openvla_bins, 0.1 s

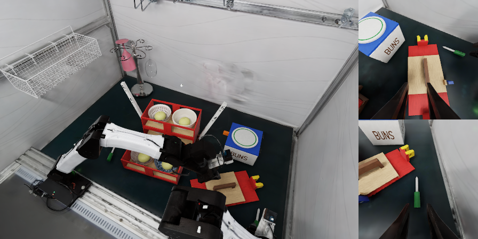R 278 381 679, 35 -6 93, 90 30 -32, 36. L 146 208 762, 69 42 58, 11 74 -66, 36. Camera 817, 0 -68 -73

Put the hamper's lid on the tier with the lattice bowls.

128 128 128 128 128 128 100 129 131 128 127 130 125 101
